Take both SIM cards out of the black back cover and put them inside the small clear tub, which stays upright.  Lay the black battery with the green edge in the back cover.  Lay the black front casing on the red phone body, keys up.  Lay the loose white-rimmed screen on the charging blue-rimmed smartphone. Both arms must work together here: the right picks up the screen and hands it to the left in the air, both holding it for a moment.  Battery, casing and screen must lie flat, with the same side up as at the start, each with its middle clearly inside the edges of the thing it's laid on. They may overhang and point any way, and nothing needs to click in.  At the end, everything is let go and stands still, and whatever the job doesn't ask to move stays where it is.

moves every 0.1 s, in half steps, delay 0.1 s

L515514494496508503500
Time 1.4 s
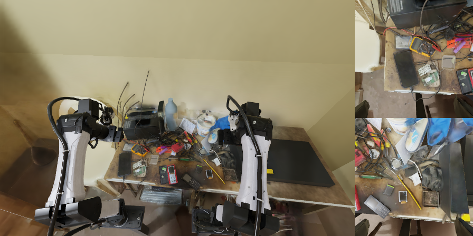C546 R554636346501590544600501495092 L419636351502589546600501494092

L531530490495516505500
L546546483491526507491
L553546478493532509491
L546536479497528510495
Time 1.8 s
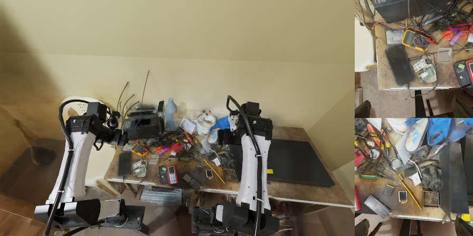C546 R554636346501590544600501495092 L425643349506592539599500484086

L546536479497530510493
L548542481496532513493
L544538482495528511500
L544540482495528511494
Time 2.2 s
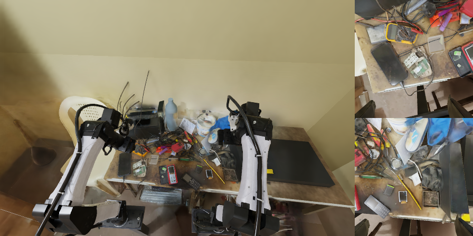C546 R554636346501590544600501495092 L434651345508594533594503467077

L546542481495530511494
L542538484497528510500
L544540484497530510493
L548546483495532511493
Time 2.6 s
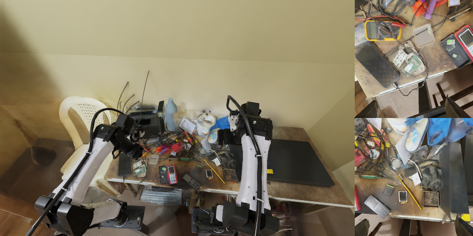C546 R554636346501590544600501495092 L442659342509596526588505452070

L542542484495528509500
L544546486493528509493
L548552485491532509493
L546550485491530509500
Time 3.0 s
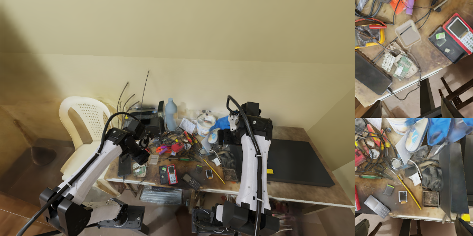C546 R554636346501590544600501495092 L450666339509598520579506439061

L546552483491530509494
L550554485491532509494
L544550486491530509500
L546552483491530509493
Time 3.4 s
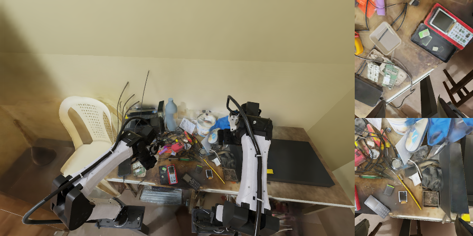C546 R554636346501590544600501495092 L459675336507599513567504426054

L550554483493530509493
L550554483493528509500
L544560482489532510493
L540564484489534510494
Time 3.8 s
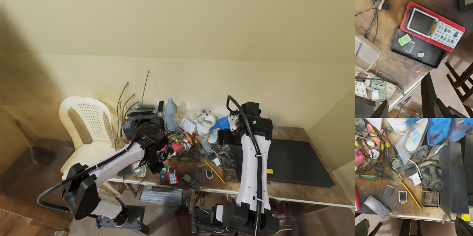C546 R554636346501590544600501495092 L467683333505600506555503416046

L531556488491530509500
L517552490493526507500
L507546495495522505500
L503546495495520505500
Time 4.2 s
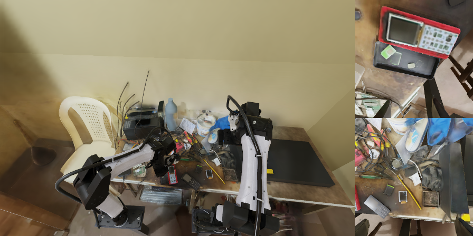C546 R554636346501590544600501495092 L472692331500600501543501410042

L501538496494518503500
L502530498496514503500
L502526498498510500500
L502526498
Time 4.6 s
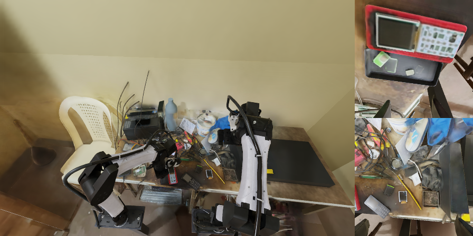C546 R554636346501590544600501495092 L471698331499600499537500407042

L501524496
L502522498
L502522498
L502520498
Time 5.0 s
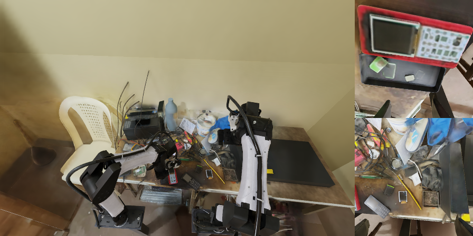C546 R554636346501590544600501495092 L472701331499600499536500407042

L501516496
L502510498
L502506498
L502506498
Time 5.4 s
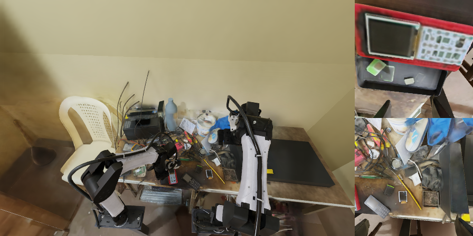C546 R554636346501590544600501495092 L471703331498600499536500407042

L502506498
L502506498
L502506498
L502506498
L502504498
L502504498
hold
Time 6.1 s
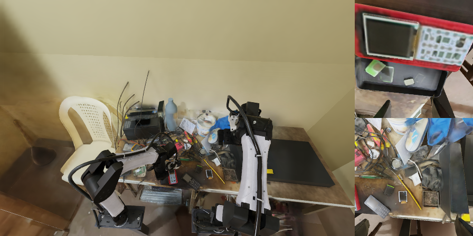C546 R554636346501590544600501495092 L471703331498600499535500406042

hold
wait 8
L503510504500514500485
L505518507500526500485
L503516506500524500493
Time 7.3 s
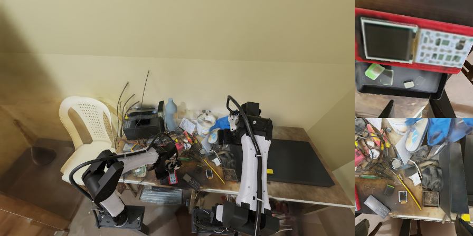C546 R554636346501590544600501495092 L472704331499600499532499405031

L498516502500518500500
L498514502500512500500
L498518500498508502500
L498516502498506502500
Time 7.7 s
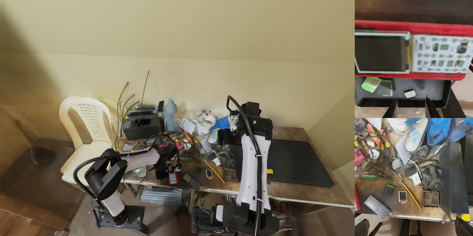C546 R554636346501590544600501495092 L472707332499600499523499403028

L498516502
L496516503
L496512501
L496506501
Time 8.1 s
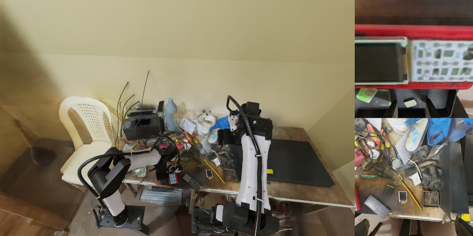C546 R554636346501590544600501495092 L473710332499600499520499402028

L496504501
L496504501
L496504501
L496504501
L496504501
L496504501
L496504501
L498504498
L498504498
L498504498
L498502498
L498504498
L498502498500500500495
L498502498500500500495
L496502501500500500494
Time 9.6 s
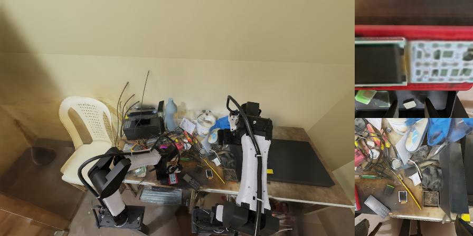C546 R554636346501590544600501495092 L473710332499600498520499402025

L496502501500498502494
L496502501502498502494
L496502503502498502494
L494502503503498504494
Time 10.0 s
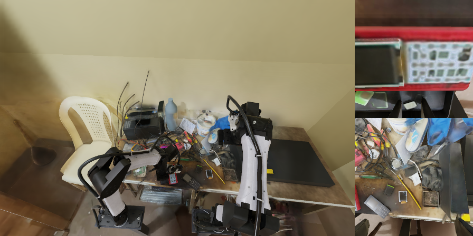C546 R554636346501590544600501495092 L473710331500600497520497402018

L495502505503498504494
L495502505503498504494
L495502505503498504495
L495502505503498504495
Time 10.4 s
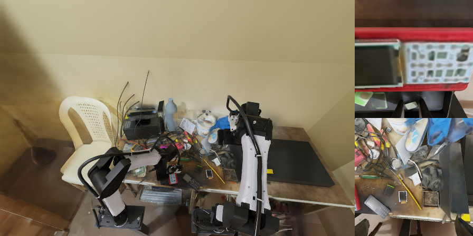C546 R554636346501590544600501495092 L473710331500600497520497402015

L495502505503498504507
L495502505
L495502505
L495502505
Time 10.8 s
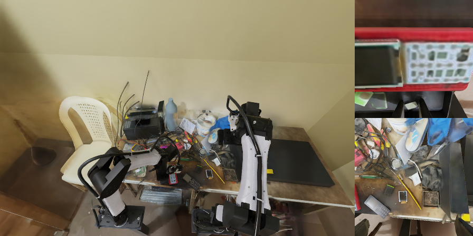C546 R554636346501590544600501495092 L473710331500600497520497402014

L494502503
L496502503
L496502503
L494502503
L495502505
L494502503
L494502503
L494502503
L494502503
L501492510504498499500
L508484517508498499500
L511464519508498497500
L513444522510498497500
L514408524510502497500
L516380524509504495500
L502382546513510490500
L489396568514518488500
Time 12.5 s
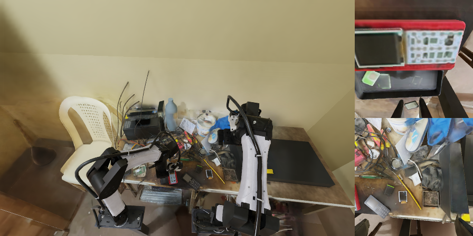C546 R554636346501590544600501495092 L473701332497600495519496402015

L475420568511520490500
L467440569509522493500
L462456572509524495500
L454468577506524497500
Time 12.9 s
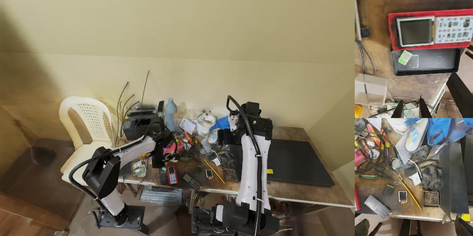C546 R554636346501590544600501495092 L468693342500600498513498401015

L467474555504520499500
L469486553504522499500
L466496557504524499500
L461500564504524499500
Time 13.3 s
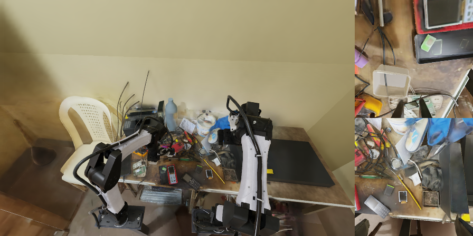C546 R554636346501590544600501495092 L461694351499600497505497400015

L474516548506522499500
L493522533508520497500
L500522516506516497500
L496526499500510500500
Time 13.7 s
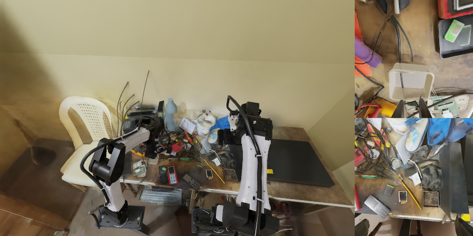C546 R554636346501590544600501495092 L457699358499600498496498400015

L496522501
L496516501
L496508503
L496504503
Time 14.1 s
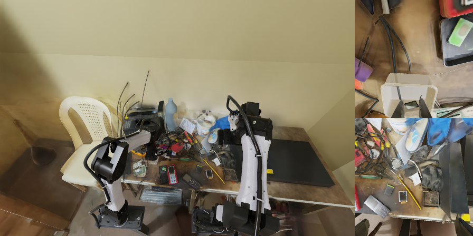C546 R554636346501590544600501495092 L457705357499600497493497400015

L497504505
L497504505
L496506503
L497506505
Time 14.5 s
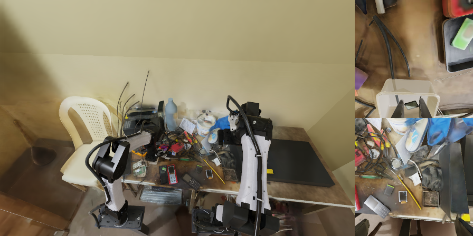C546 R554636346501590544600501495092 L457707357499600497493497400015

L496500503
L497494505
L499490504
L499490506
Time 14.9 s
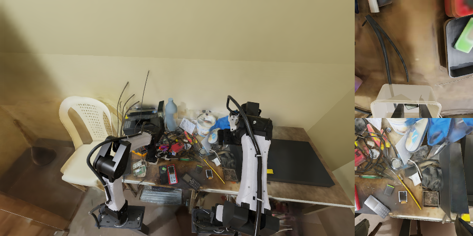C546 R554636346501590544600501495092 L457709357499600497493497400015

L499490506
L499490504
L499488504
L499488504
L499488506
L499488506
L499488506
L499488506
L499488506
L499488506
L499488506
L501488506504500499514
L503490506504500499506
L503490506
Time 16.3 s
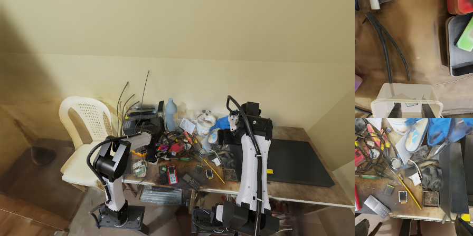C546 R554636346501590544600501495092 L457709357499600497493497400022

L503488506
L503490506
L503490506
L503490506
L503490506
L503490506
L503490506
L503490506
L503490506
L503490506
L505490505
L505492505
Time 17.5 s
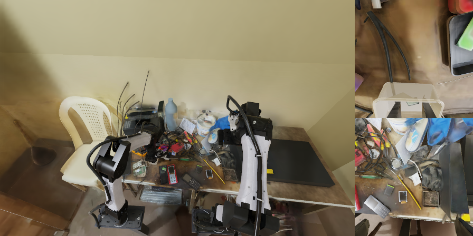C546 R554636346501590544600501495092 L457709357499600498493498400021

L503494504
hold
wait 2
L505488507504500497500
L508478515506500497500
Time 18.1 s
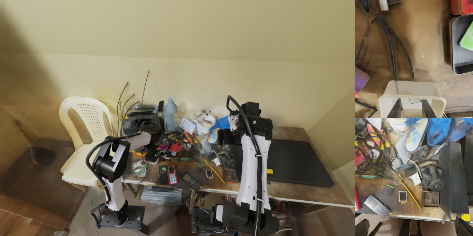C546 R554636346501590544600501495092 L457708358499600499493499400021

L508460517506500497500
L506448511
L505428505502508498500
L506414501502514498500
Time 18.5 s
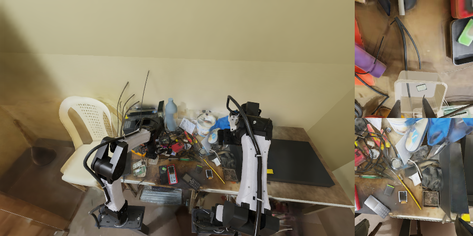C546 R554636346501590544600501495092 L458701360500600501493501400021

L526432482502522498505
L547458463502528498505
L557482446498528500500
L560498435494528503500
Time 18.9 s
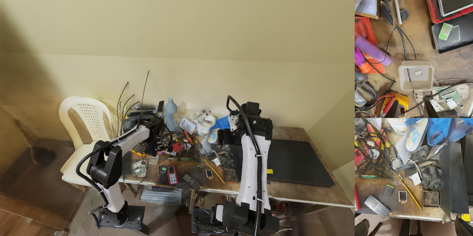C546 R554636346501590544600501495092 L462690358501600503483503402025

L555510432494524503500
L550520428492522503500
L528522443493512505500
L513540462493510505507
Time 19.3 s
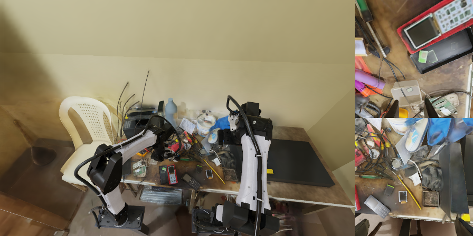C546 R554636346501590544600501495092 L472689349501600502467502406025

L502552473493510505507
L501560478493512505500
L499556478493514505500
L495556478491510505500
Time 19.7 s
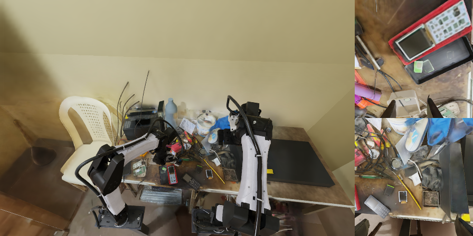C546 R554636346501590544600501495092 L474693346501600503463503407031

L493554481491508507500
L493552481491506507500
L493552481489504508500
L493554481489504508500
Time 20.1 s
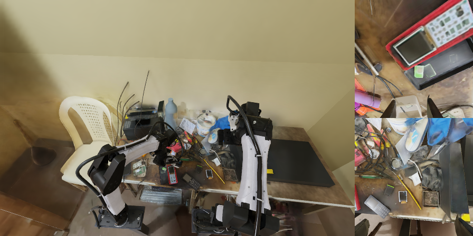C546 R554636346501590544600501495092 L475696346502600503461504408031

L493556481489504508500
L491552479489504508500
L491546479489504508500
L491540479489504508500
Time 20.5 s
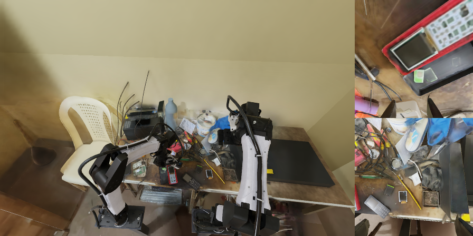C546 R554636346501590544600501495092 L475699346502600503461504408031

L493538481489502508500
L493538481489502508500
L493536481489502508500
L493534481491502507500
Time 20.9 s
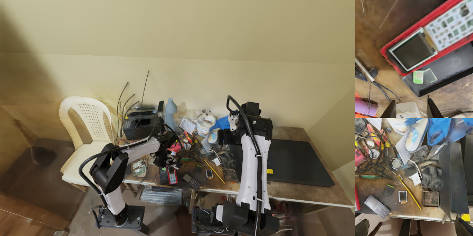C546 R554636346501590544600501495092 L474699346502600503460503408031

L493534481491502505500
L493534481491502505500
L491534481491502507500
L493534481491502507500
L494532483491502505500
L494532483491502505500
L494532483491502505500
L492534483491502505500
L494532483491502505500
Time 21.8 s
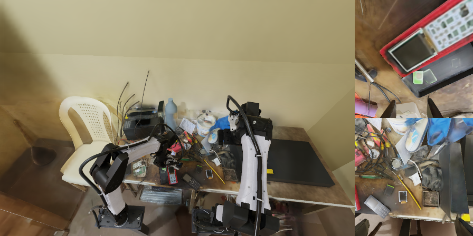C546 R554636346501590544600501495092 L474700346501600503460503408031

L494528483491502505500
L496524486493502505500
L496524486493502505500
L496524486493502505500
L496522486493502505500
L496522486493502505500
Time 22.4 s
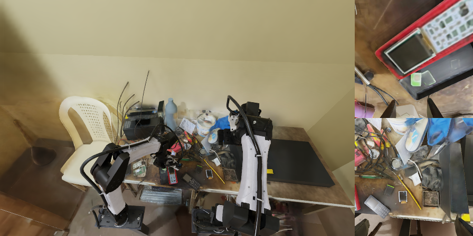C546 R554636346501590544600501495092 L474701346501600502460502408031

L496518488494502503500
L494516489494502503500
L497514490
L497514490
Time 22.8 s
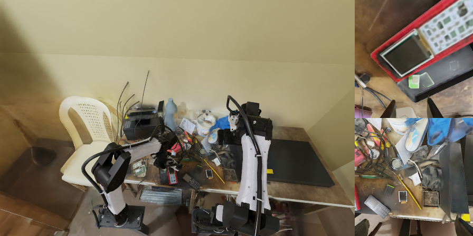C546 R554636346501590544600501495092 L474702345500600500460500408031

L497514492
L497514490
L497514490
L497514490
L497512490
L497512490
L497512492
L497510492
L497510492
L499510492
L499510494
L499510494
L499510494
L499508494
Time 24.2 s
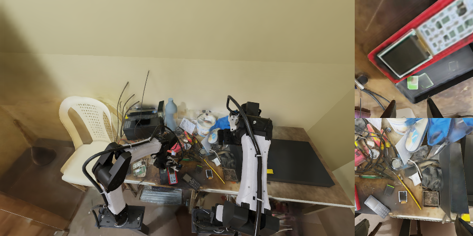C546 R554636346501590544600501495092 L474702345499600500459499409031

L499508494
L499506494
L499506494
L499506494
L499506494
L499504496
L499504496
L499510492
L497516490
L494518489
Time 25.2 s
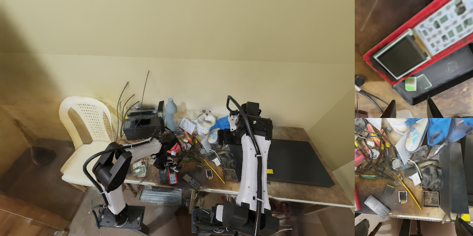C546 R554636346501590544600501495092 L473703344499600499459499409031

L497514490
L499514494
L502516498
L502514498
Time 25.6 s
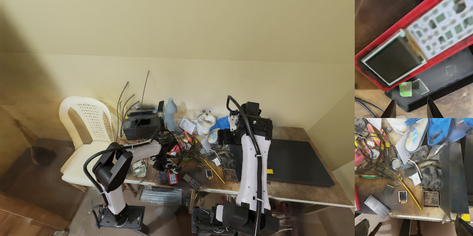C546 R554636346501590544600501495092 L473706343499600499459498409031

L499510496
L499506496
L502504498
L502504498
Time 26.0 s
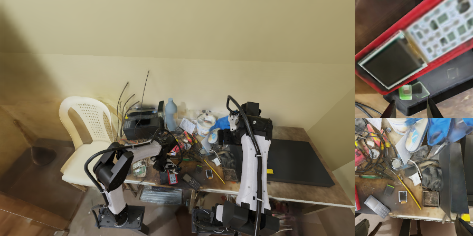C546 R554636346501590544600501495092 L472707343498600499459498409031

hold
hold
L502502498
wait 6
L500502498
L502502498
hold
hold
hold
hold
L500506500
L500512500
L500516500
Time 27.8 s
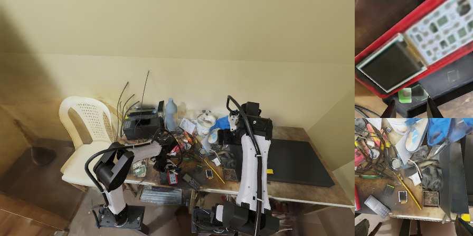C546 R554636346501590544600501495092 L473708343499600499459498409031

L500516500
L500510500
L500504498
hold
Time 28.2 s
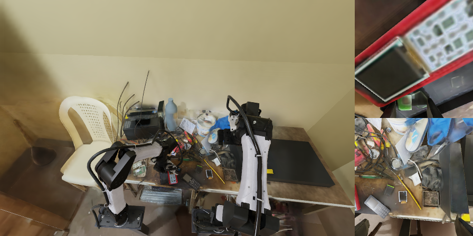C546 R554636346501590544600501495092 L473710343499600499459498409031

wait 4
L498504498
L498504498500500500495
L498504498500500500495
L498504500500500500494
L498504500500500500494
L498504500500500500494
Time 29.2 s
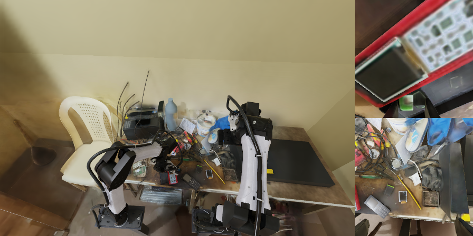C546 R554636346501590544600501495092 L473710342499600498459498409026

L498504500500500502494
L498504502500500502494
L498504502500500500494
L499504504502500500494
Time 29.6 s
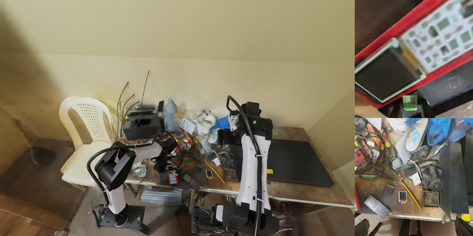C546 R554636346501590544600501495092 L473710342499600498459497409018

L499504504502500500494
L499504504502500500494
L499504504502500502495
L499504504502500500495
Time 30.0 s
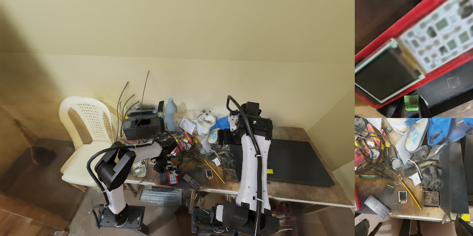C546 R554636346501590544600501495092 L473710342499600498459497409014

L499504506502500500495
L499504504502500502507
L499504504
L499504506
L499504506
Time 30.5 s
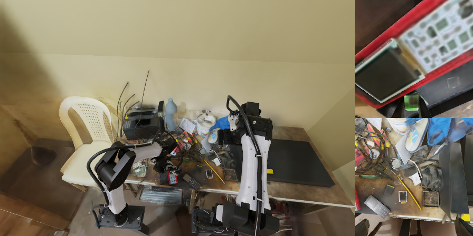C546 R554636346501590544600501495092 L473710342499600498459497409014

L499504506
L499504506
L499504506
L499504506
L499504506
L499504504
L499504506
L499502506
L499504506
L504494512504500499500
L511484519506500497500
L513470522508500497500
L516454524509500495500
L514424524509498495500
L511396521508496497500
L495382537509490495500
